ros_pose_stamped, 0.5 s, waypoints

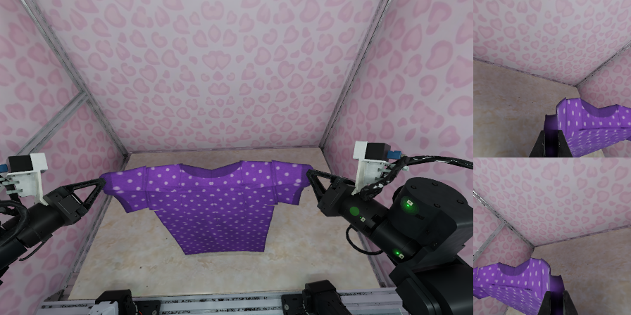R 181 -231 496, 88 43 -20, 26 -79 -56, 11. L 188 233 484, 87 -42 -25, -22 -79 57, 11. Camera -67 -64 832, 67 -1 -74, -3 -100 -2
right_pose: {position: {x: 0.1811, y: -0.2313, z: 0.4960}, orientation: {x: -0.773, y: 0.058, z: -0.546, w: 0.319}}
right_gripper: {position: 0.0109}
left_pose: {position: {x: 0.1881, y: 0.2333, z: 0.4835}, orientation: {x: 0.786, y: 0.073, z: 0.528, w: 0.315}}
left_gripper: {position: 0.0110}

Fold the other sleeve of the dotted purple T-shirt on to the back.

right_pose: {position: {x: 0.1711, y: -0.2329, z: 0.4640}, orientation: {x: -0.797, y: 0.074, z: -0.513, w: 0.312}}
right_gripper: {position: 0.0000}
left_pose: {position: {x: 0.1701, y: 0.2319, z: 0.4615}, orientation: {x: 0.799, y: 0.074, z: 0.509, w: 0.311}}
left_gripper: {position: 0.0000}
